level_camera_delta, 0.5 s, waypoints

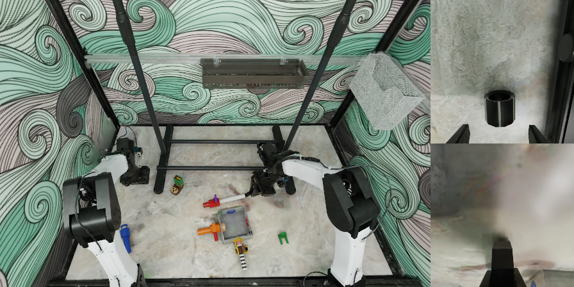R 163 811 398, -38 92 -6, 25 5 -97, 14. L -308 801 446, -1 97 24, 100 0 5, 52. Camera 844, 1 78 63, 100 -1 0

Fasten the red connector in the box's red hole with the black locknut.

R503500499497507499486 L501522507501498499501
